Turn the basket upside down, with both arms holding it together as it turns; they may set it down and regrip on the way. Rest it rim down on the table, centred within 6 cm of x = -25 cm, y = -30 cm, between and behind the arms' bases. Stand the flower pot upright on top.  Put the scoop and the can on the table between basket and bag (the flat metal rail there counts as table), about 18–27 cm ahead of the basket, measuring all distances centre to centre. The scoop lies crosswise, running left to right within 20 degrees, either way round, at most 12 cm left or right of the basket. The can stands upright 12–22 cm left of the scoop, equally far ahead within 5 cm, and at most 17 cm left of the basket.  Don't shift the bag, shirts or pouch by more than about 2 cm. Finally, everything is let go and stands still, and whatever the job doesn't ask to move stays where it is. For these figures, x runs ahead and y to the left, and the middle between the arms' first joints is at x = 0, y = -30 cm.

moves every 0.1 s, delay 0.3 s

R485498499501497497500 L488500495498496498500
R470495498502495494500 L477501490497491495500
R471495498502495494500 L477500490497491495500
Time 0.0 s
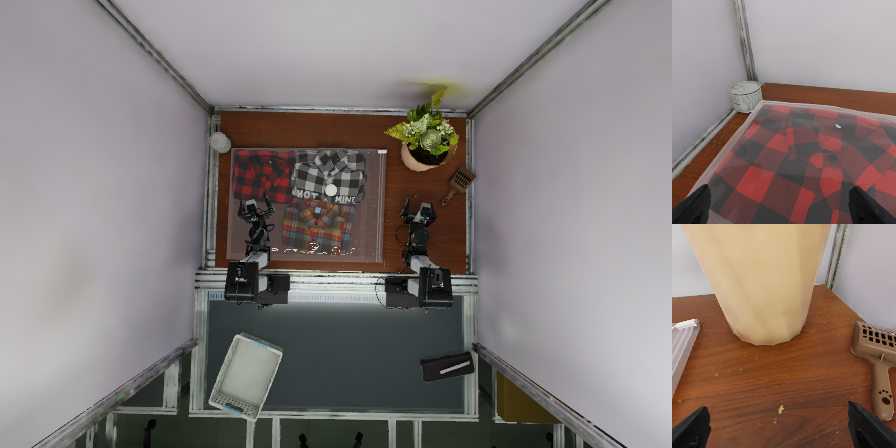C587 R590826290517525595598500482091 L419822295476519595597505524091

R472492495503496493500 L476502487496490493500
R473489494504497492500 L474508485494490492500
R465487492505496490500 L468508481493487491500
R475487494505497492500 L476508485494490493500
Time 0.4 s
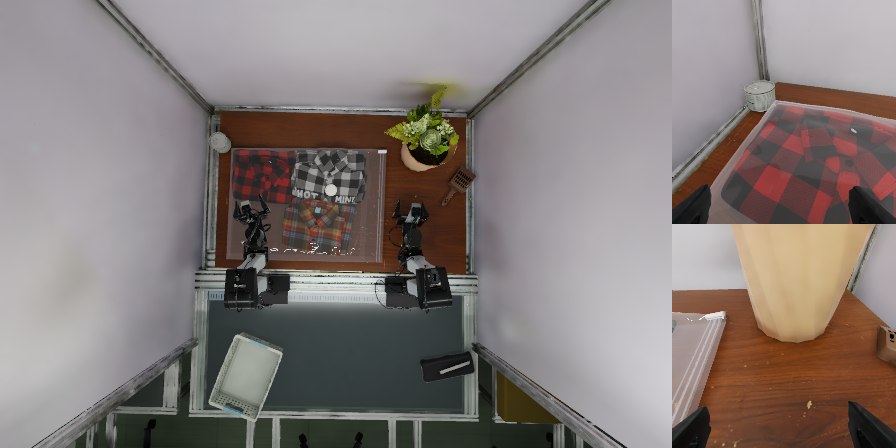C587 R580826290510525596599497490091 L414821293471520594596504529091

R478488492506498492500 L479510484493491492500
R476486491506498492500 L477510483493490491500
R466485488507496491500 L471507479494487491500
R476487491506498493500 L479504485496490492500
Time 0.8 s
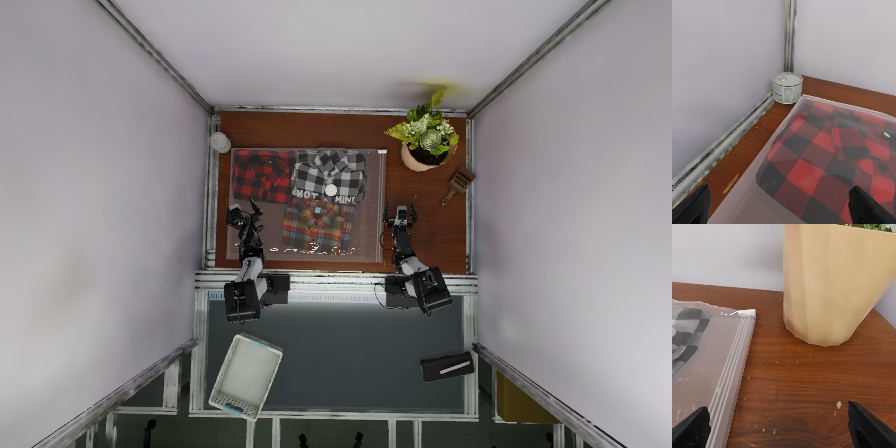C587 R568825288504523597599488499091 L404821288461526588591499541091

R479486490507499493477 L481504485496490492471
R477486488507498493477 L480503483495490491471
R469486484507495492487 L475501478496487491484
R478488488506497493500 L481499484497490493500
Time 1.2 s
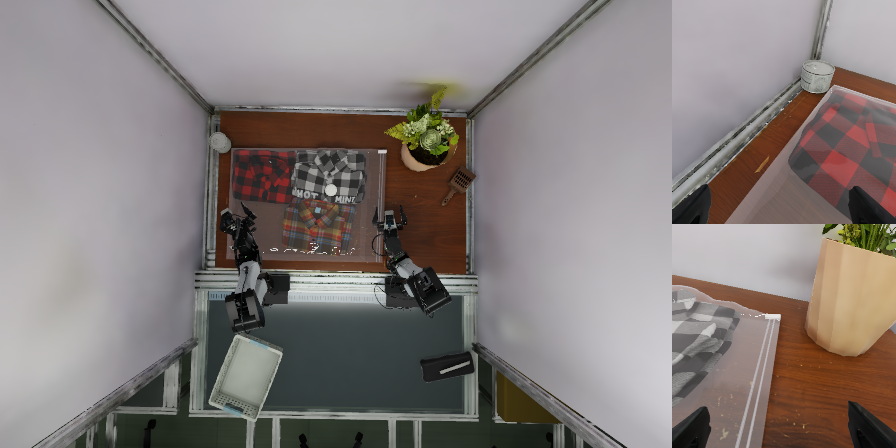C587 R557823284498520598598480507086 L396824282453534581585495552085

R480488486506498493500 L485503482496491492500
R477488483506498493500 L484504478495490491500
R469487479507495492500 L480501473496487491500
R479488485506497495500 L485499480498490493500
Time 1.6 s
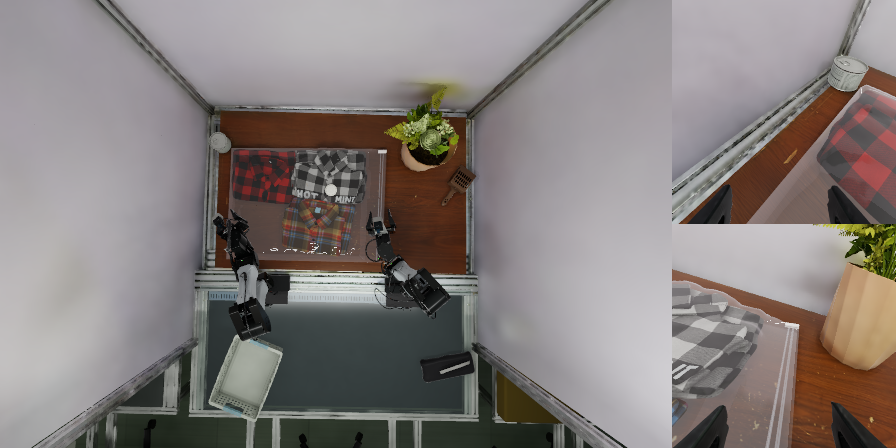C587 R547821279491516598595472513068 L390824276446541573578492562063

R482488485506498495500 L488502479497490492500
R478488482506497494500 L488503475496489492500
R470488476507495493500 L485500470496487491500
R478488483506497495500 L489498478498490493500
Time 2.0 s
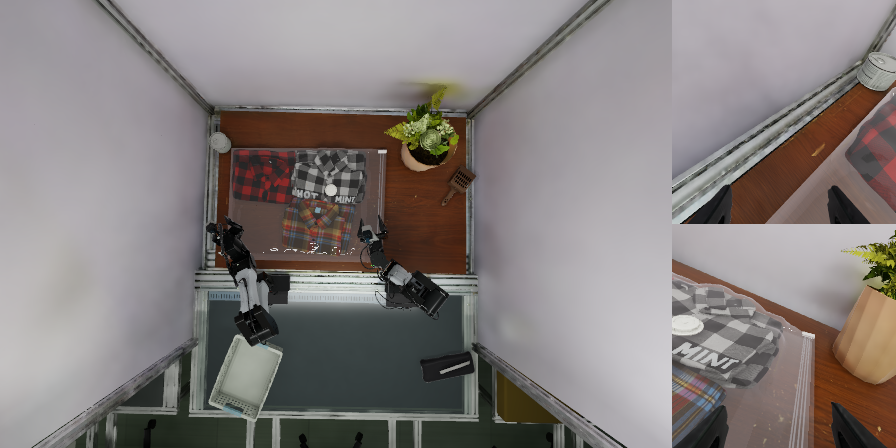C587 R537819273483513598591463520068 L384825268441548565569489571063

R481489483506498495500 L491500476497490493500
R480489479506497495500 L493502473497490492500
R474489473507495494500 L490500468497487492500
R480491480506496495500 L492497475498490494500
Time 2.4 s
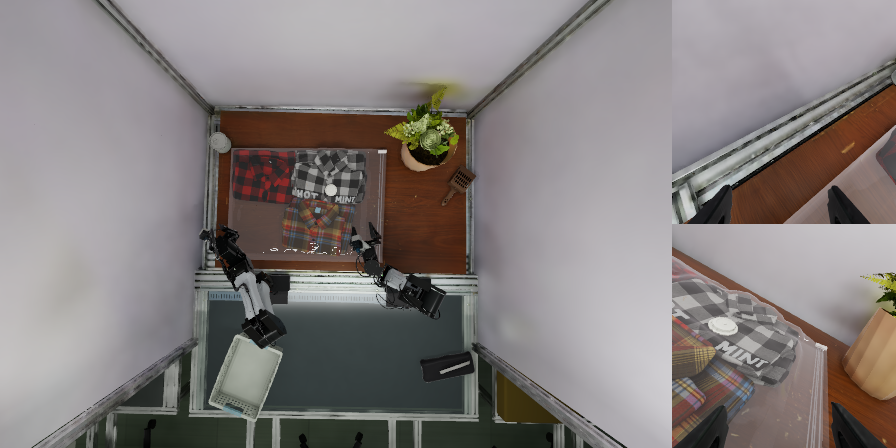C587 R528818265476511596585455527068 L379826259436554555559488580063

R482491480506497495500 L495498475498490494500
R481491476506497495500 L496499472497489493500
R475491469506494494500 L494498466497486493500
R482493477505496495500 L495497475498489495500
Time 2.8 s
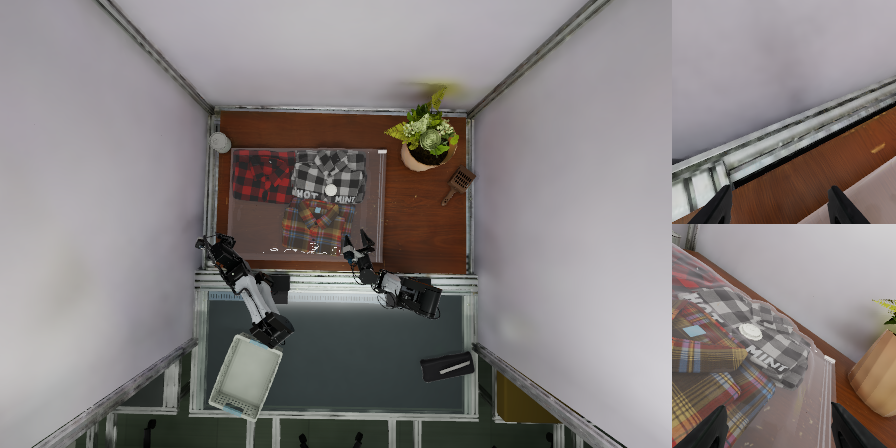C587 R520817257468508594579447532068 L376827250434560545548487587063

R485494478505497495500 L497498474498489494500
R484495474506497494500 L498498471498488494500
R479495466506494493500 L497495466498486494500
R484495475505496496500 L498494474498489496500
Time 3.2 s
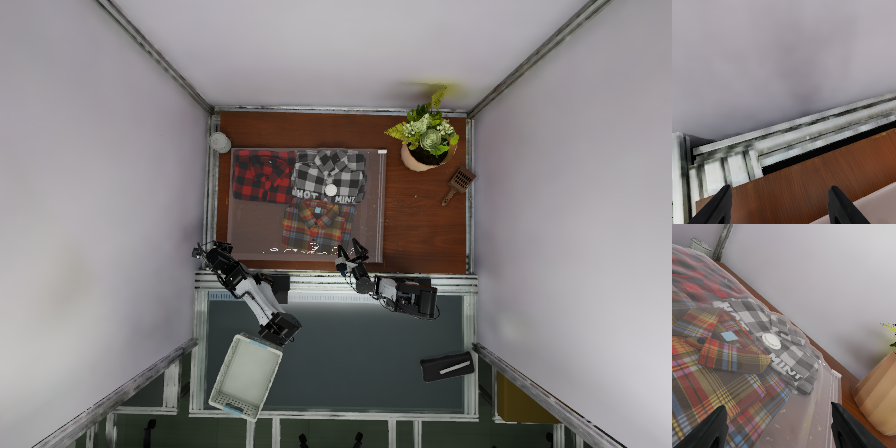C587 R513815248460506591572440536068 L374827241432565535536488593063

R487495476505497496500 L500495475498490496500
R487497472506496494500 L501495472498488496500
R483496463507494493500 L500495466497486495500
R487496472505496496500 L500494473498489497500
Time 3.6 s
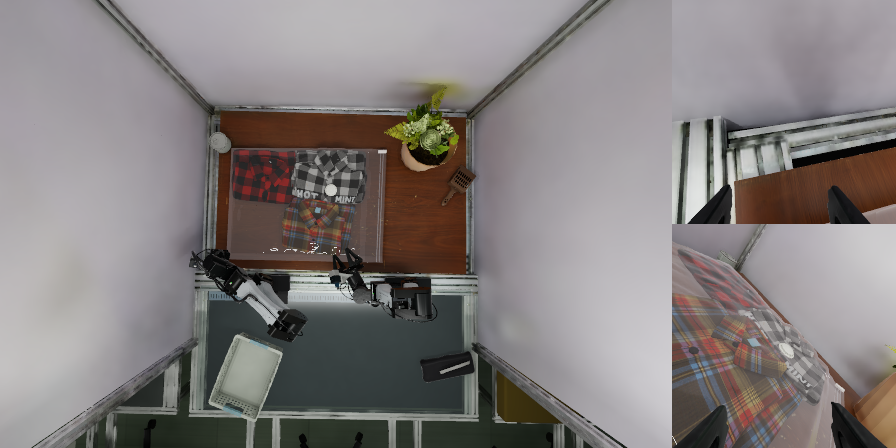C587 R506815238452505588564434539068 L373827232431568525523489597063

R490496473505496496500 L501494474498489497500
R491497470506496495500 L502495472497488497500
R488497462507494494500 L502493467497486496500
R490497471505495496500 L501492474497489498500
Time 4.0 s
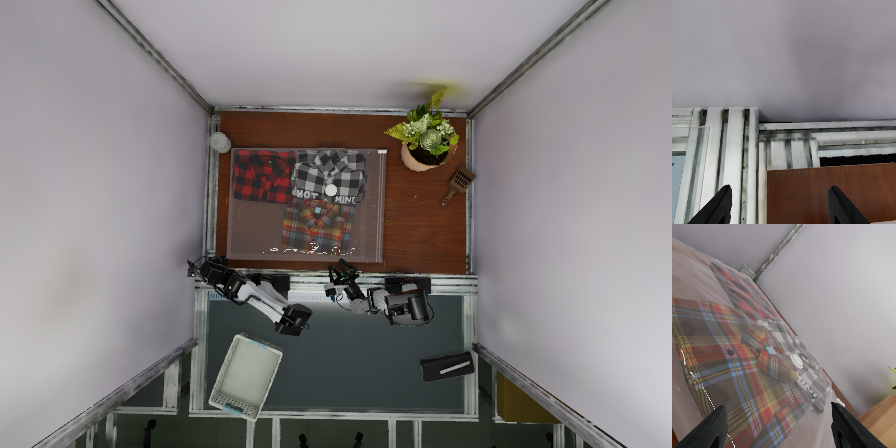C587 R501815227445504583555426540068 L373827222432572513508490599063

R493497472505496496500 L502492474496489498500
R494497469506496495500 L503493473496489498500
R492498460507494494500 L502492466495486498500
R493498469506495496500 L501492472495489499500
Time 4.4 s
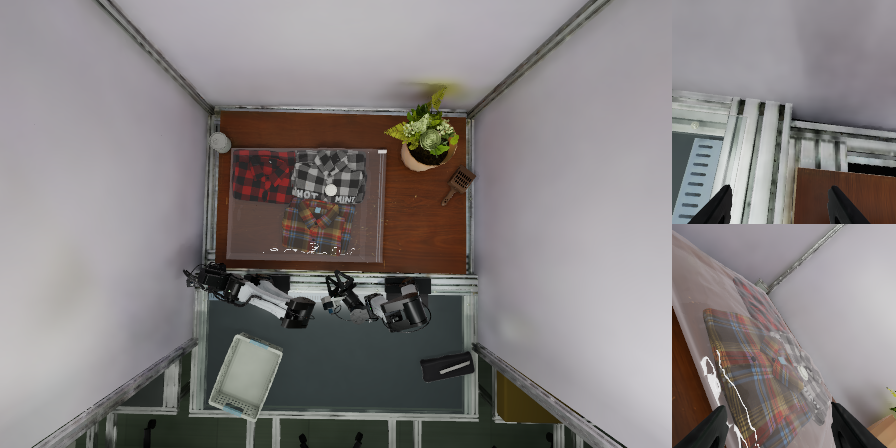C587 R497815216437503578546421540068 L373827213434575502494492600063

R495498471506496496500 L502492473495490499500
R496499469507495495500 L502492471494489499500
R495498460507493495500 L502491466494486498500
R496498468505494496500 L501491473494489499500
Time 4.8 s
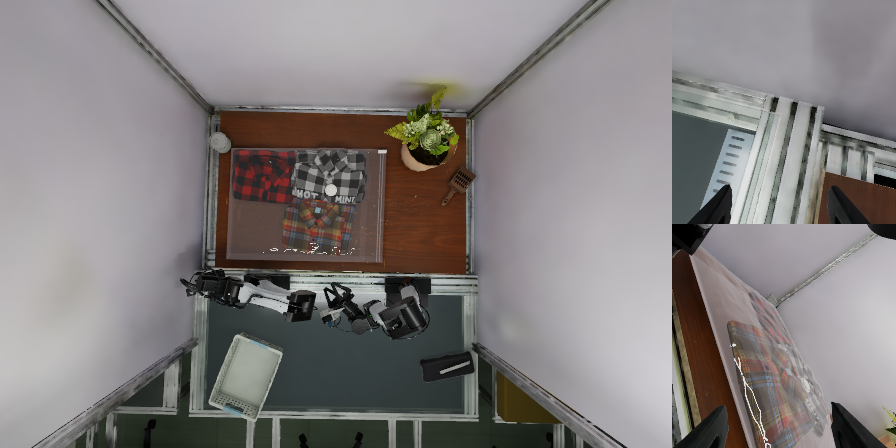C587 R494815204431502572538416538068 L374827204436577491481495598063

R497499469506495496500 L501492473494490499500
R497500467507495495500 L502492470494489499500
R497502459509493494500 L502491464494486498500
R498501468507495496500 L501490472494489499500
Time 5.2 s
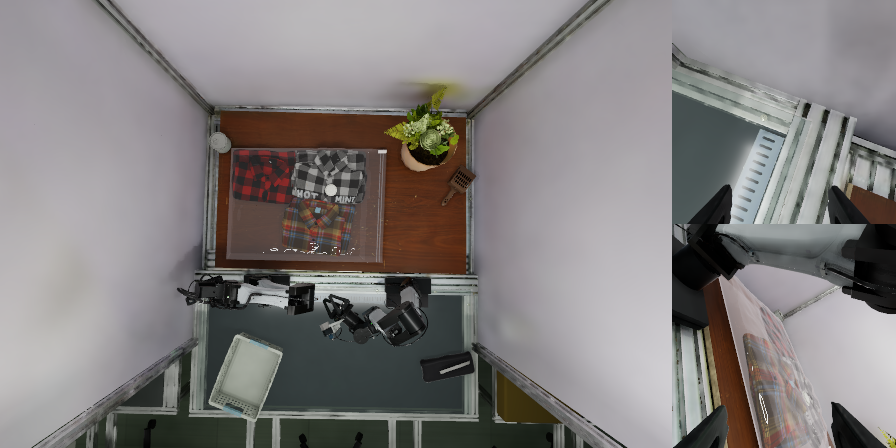C587 R493815192424501565530412536068 L374826196440577481468498595063

R499501469507495496500 L500488472494490499500
R499501467507495496500 L500487469494489500500
R499501459508493496500 L500486462494486500500
R499501466506494496500 L498487470495489501500
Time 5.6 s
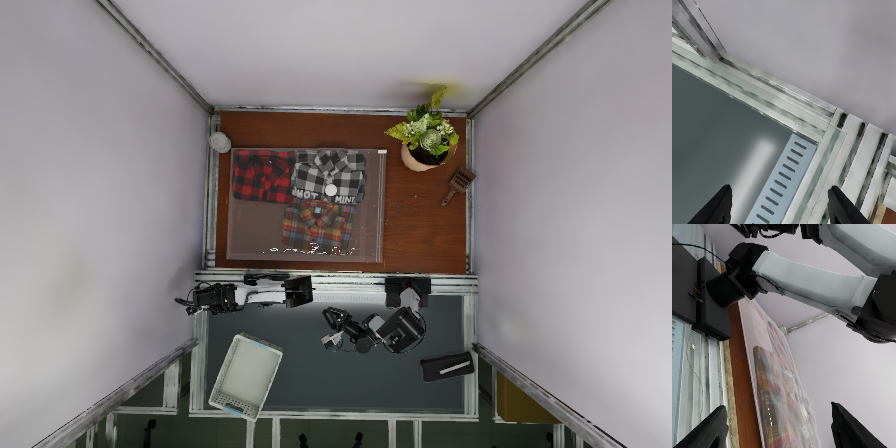C587 R492815180419500558522408531068 L376826187446578470455503589063

R501503468507495496500 L497485469494489502500
R501503467508494496500 L497483465494488502500
R501505459510493495500 L497481458494486502500
R502505467508494496500 L497482466494489502500
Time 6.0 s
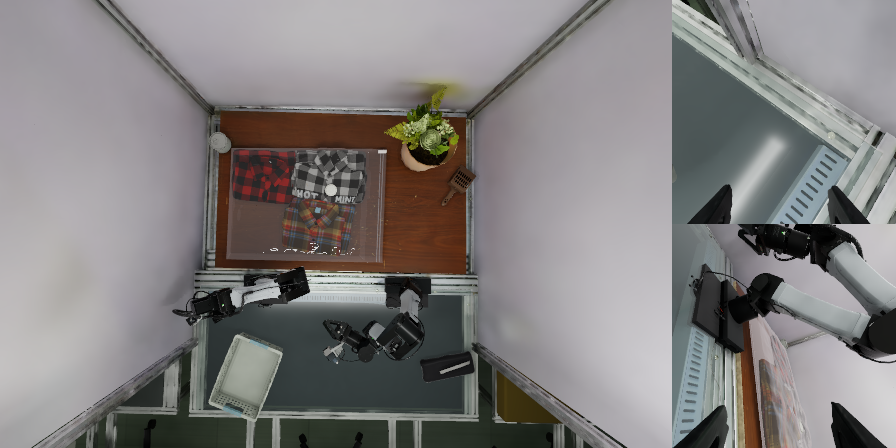C587 R491816169414500551516405527068 L377826177453579461443506582063

R503503467508494497500 L497482466494490503500
R504504466509494496500 L499483462494489503500
R504506457510492496500 L501480453493486503500
R504505466508494497500 L498481463494490503500
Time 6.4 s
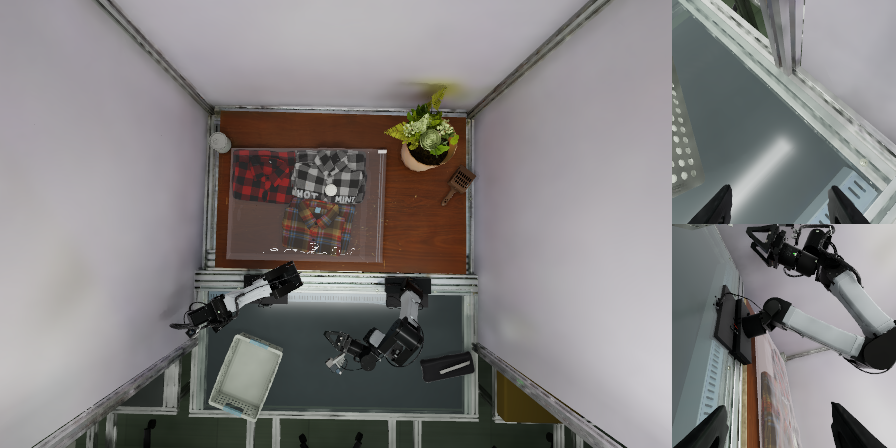C587 R491816158410499544511403521068 L378824168460579454432508573063

R504507467510494497500 L499482464494491503500
R505508466511493497500 L502482460494490504500
R506507458511491497500 L504482453494488504500
R506505466508493498500 L501484462494491503500
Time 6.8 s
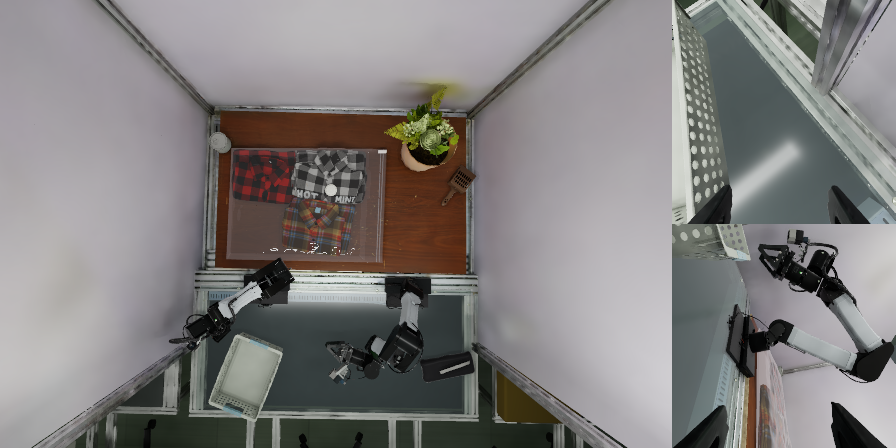C587 R493817146407499536507401514068 L380823157467578447423510563063

R499503473506494498500 L501486464494493503500
R493505480506495498500 L503487464494493503500
R491507481507495498500 L505488461495492503500
R491509482507495498500 L504487464495493503500
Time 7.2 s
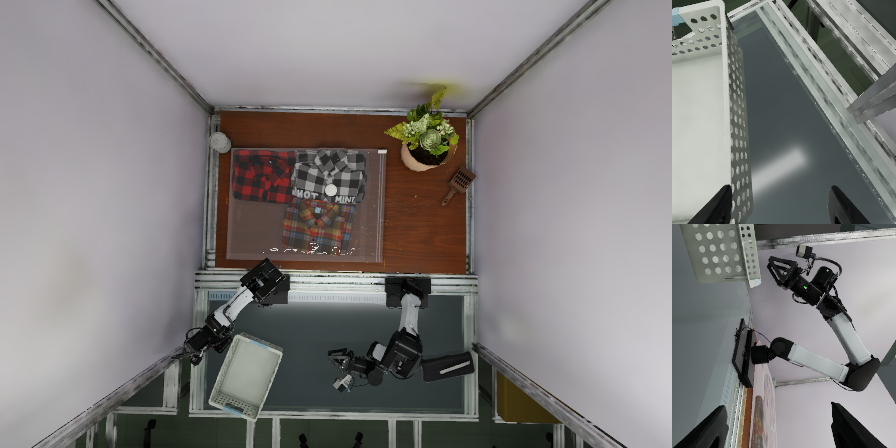C587 R495819135404498529503400504068 L383821144475577441415512551063

R494509486506495498500 L499487474495497504500
R496506490504496498500 L498491480495498503500
R497504493503497499500 L498496484495499503500
R498504494 L499499485496499502500
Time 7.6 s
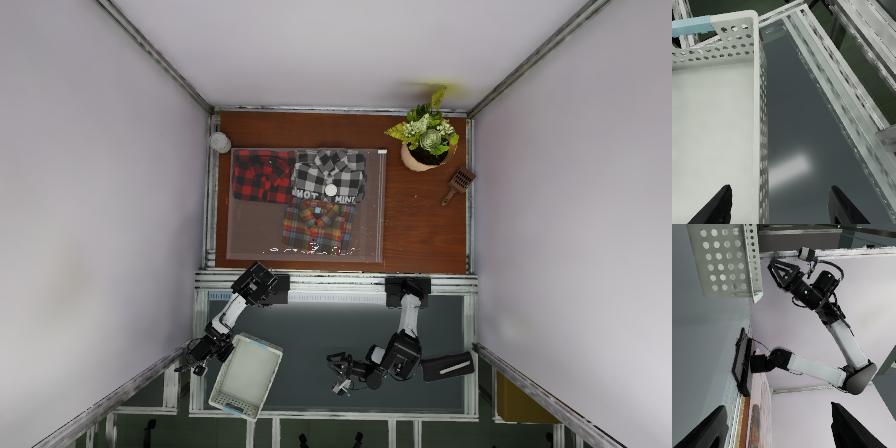C587 R493819130403498526502400501068 L386821136480576438411512543063

R498503495 L500501487497499502500
R498503495 L500504490
R499503497 L501506492498499500500
R499502498 L501508493
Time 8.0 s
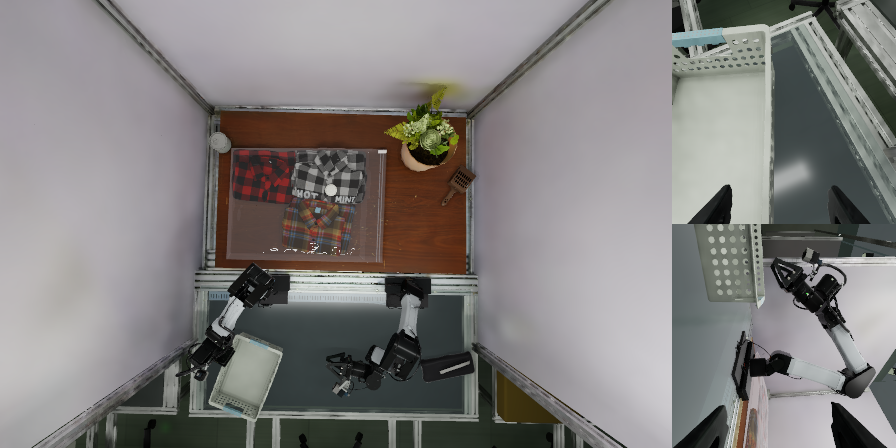C587 R492820129403498523501400498068 L387821130480573435409511540063

L502507493
L502505493
L501502495
L500501497
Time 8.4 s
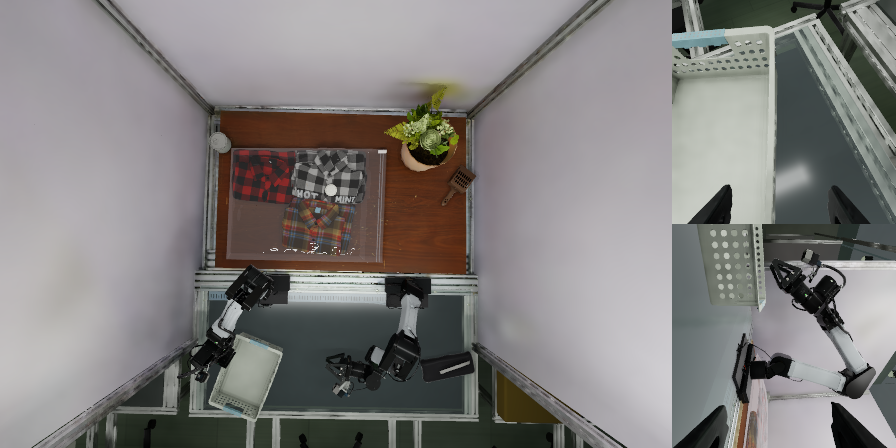C587 R492821128402498522501400497068 L387822128481573434409511539063

L500501498
L500502499
L500502499
hold
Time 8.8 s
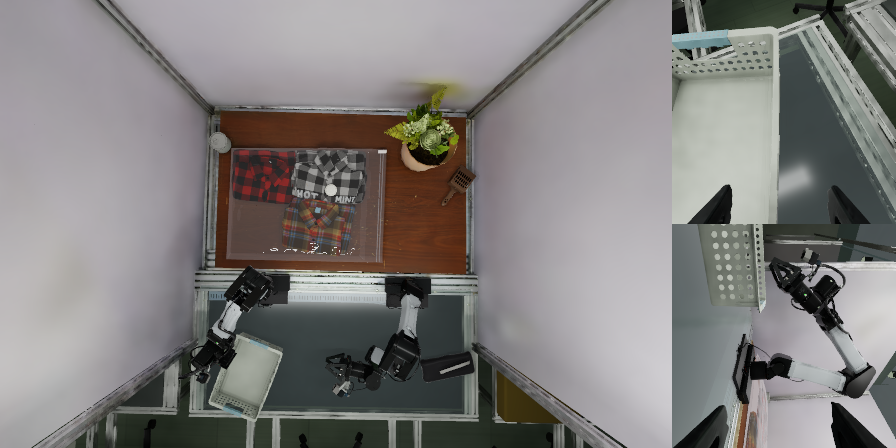C587 R492821128402498522501400497068 L387823127481572434408511538063

hold
hold
hold
hold
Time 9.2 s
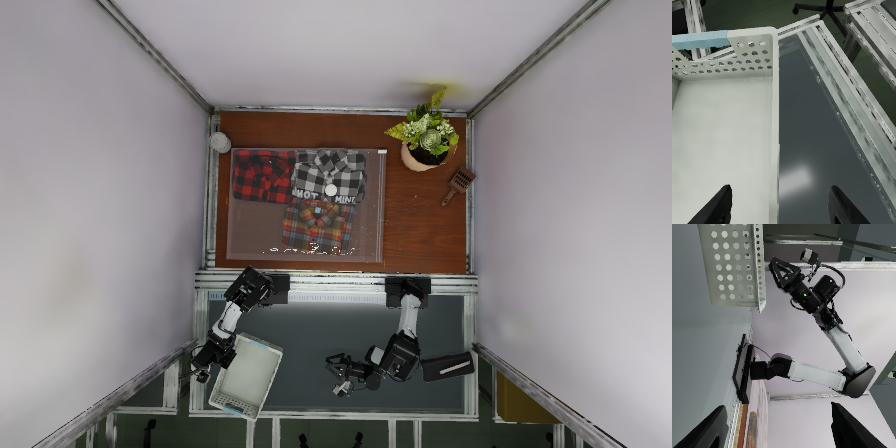C587 R492821127402498522501400497068 L387823127481572433409512539063

L505506503500499500500
L510512505
L510516505
L506512502
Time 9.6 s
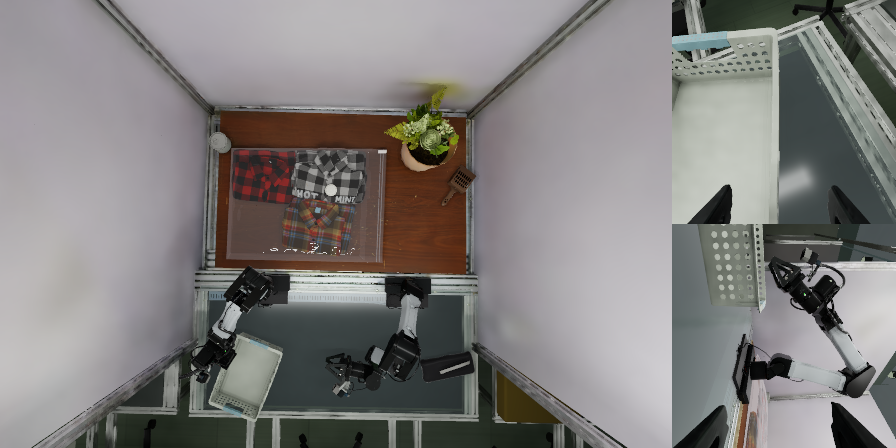C587 R492821127402498522501400497068 L387823127481572433409512539063

L500505498497500503500
L497500496497500503500
L497502496497500502500
L498504497
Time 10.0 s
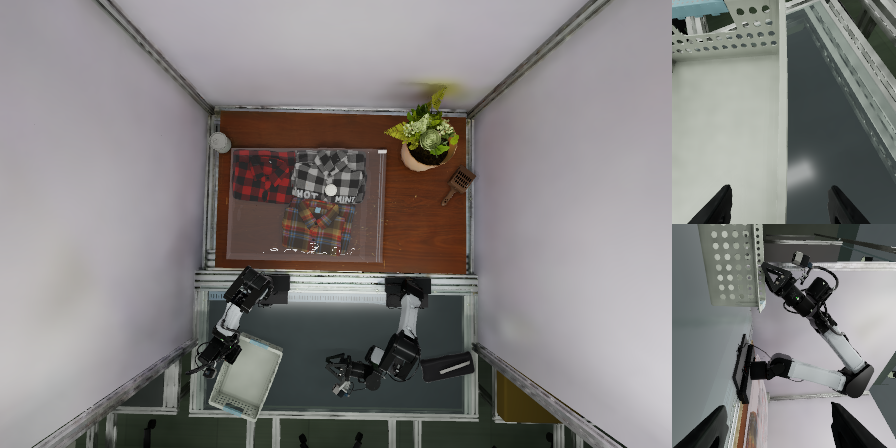C587 R492821127402498522501400497068 L391830129483574435408512538063

L499507498
L499506499
L498505498
L498503498
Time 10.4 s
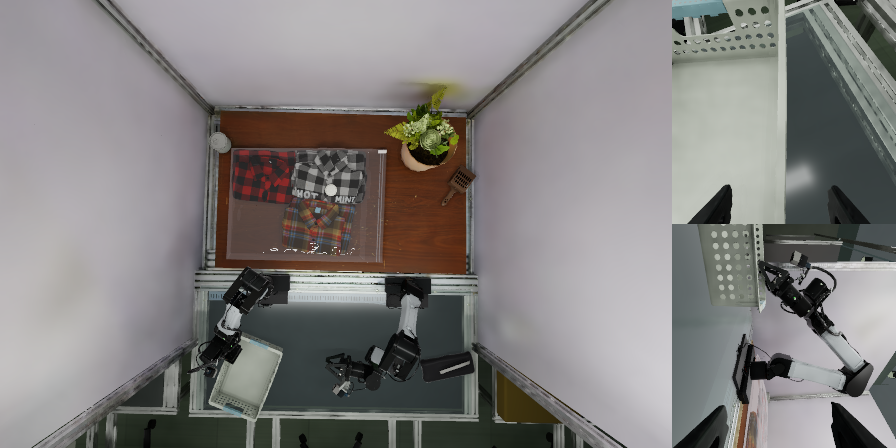C587 R492821127402498522501400497068 L391832129482573434408512538063

L498501498
L499498498
L499497499
L499498499
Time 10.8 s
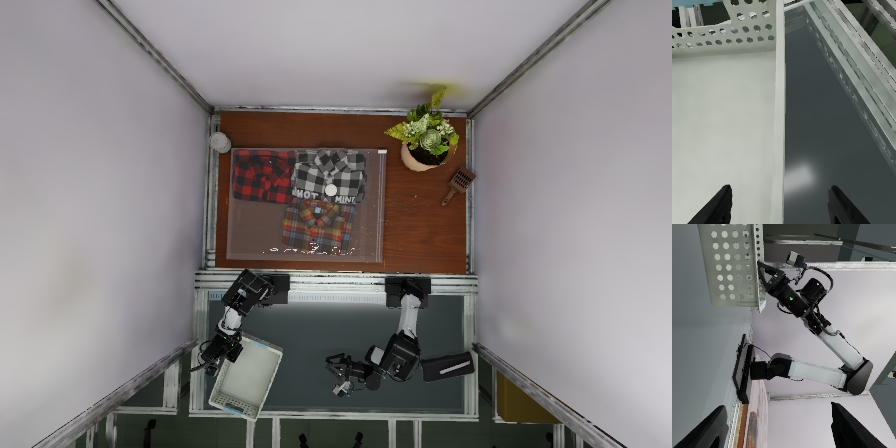C587 R492821127402498522501400497068 L391834129482572434408512538063

hold
hold
L500499500500499500460
L500499500500499500460
L500499499500499500460
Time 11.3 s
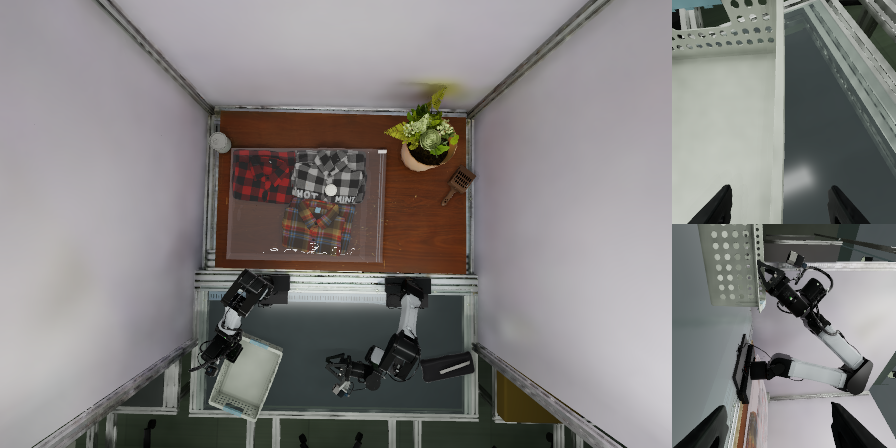C587 R492821127402498522501400497068 L390834128481572433408511538063

L501499499500499500477
L501499499500499500489
hold
hold
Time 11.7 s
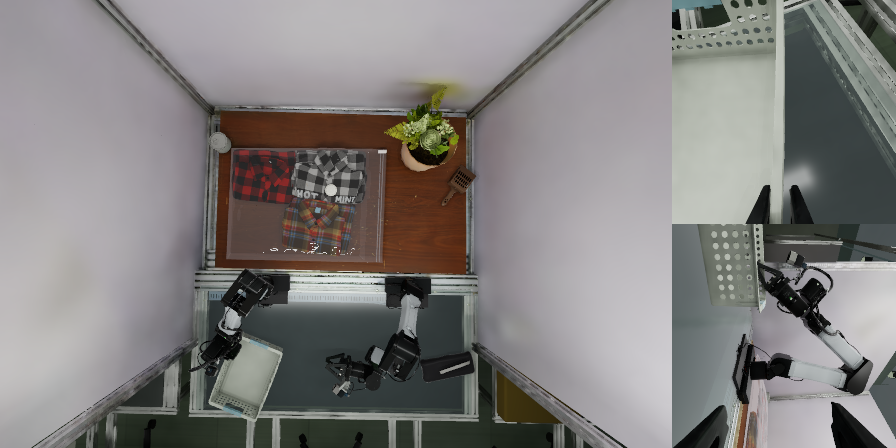C587 R492821127402498522501400497068 L391834128482572433408512538009

hold
L500485500
L500470500
L502457495500495500496
L504446489498490501496
L507453481496482501496
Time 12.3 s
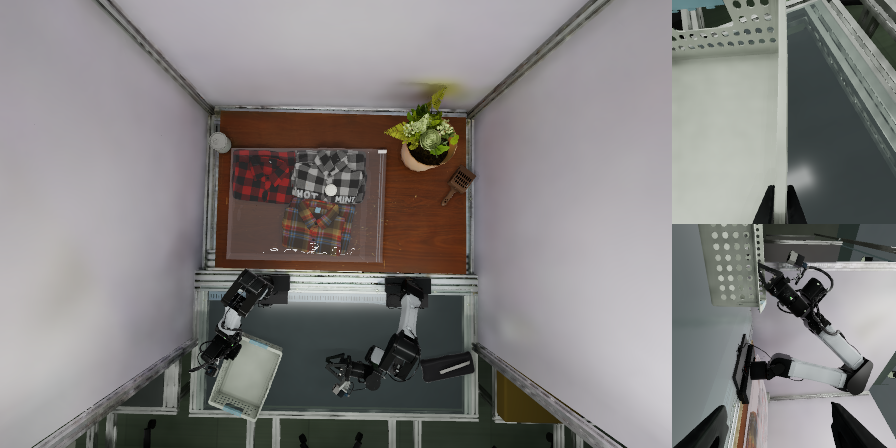C587 R492821127402498522501400497068 L391834129482573434408512537006

L512465479495476500496
L516479481496472498496
L518488482497471497496
L519487483496470497496
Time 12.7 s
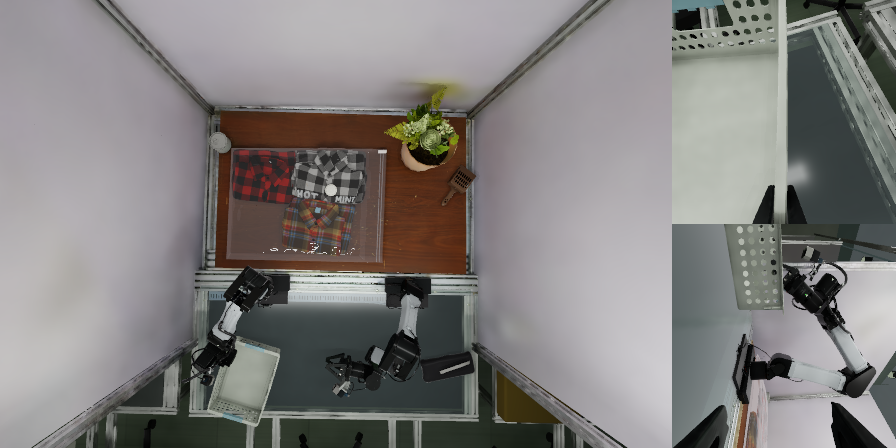C587 R492821127402498522501400497068 L391822126487574434405509529006

L520482482494469498496
L522481483494469498496
L524482484494469497496
L526486487495468496496
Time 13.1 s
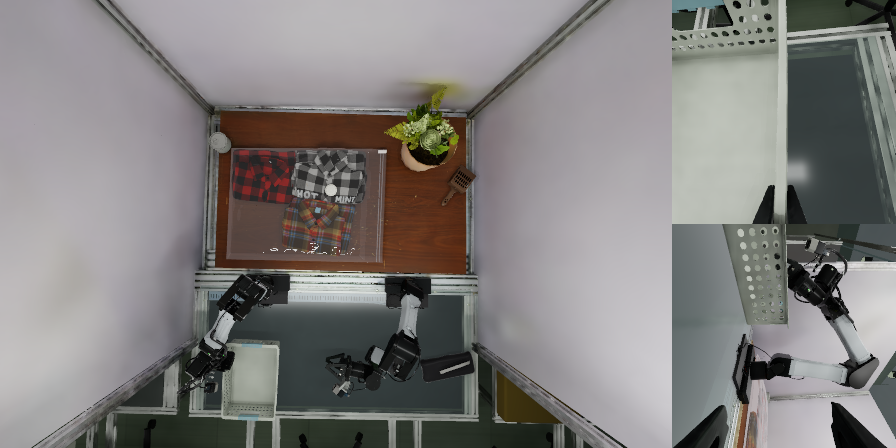C587 R492821127402498522501400497068 L394821122505576435401510504006

L529488489495468495496
L531490492496468494496
L533491494496468493496
L534492496497468493496
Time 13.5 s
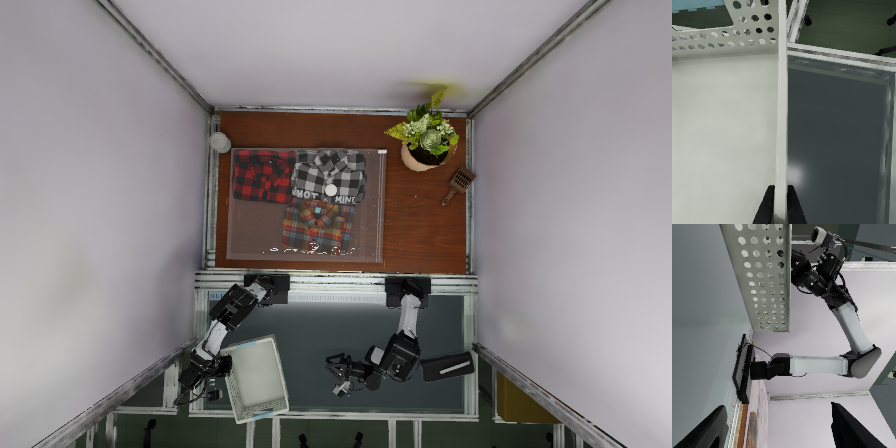C587 R492821127402498522501400497068 L397819117521576438403508476006

L534492498497468492496
L534492501498469491496
L535491504499469491496
L538489507500470490496
